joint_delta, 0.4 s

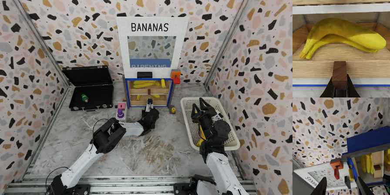R joints -14 58 22 41 -21 112, 343 -330 266, 99 12 9, 4 35 -93, 50. L joints -50 154 103 31 -49 -14, 505 -92 26, 98 2 -22, 2 -100 -1, 16. Camera -60 -57 795, 64 -2 -77, -1 -100 1

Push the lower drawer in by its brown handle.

R503497498509507492499 L513505557452519511520
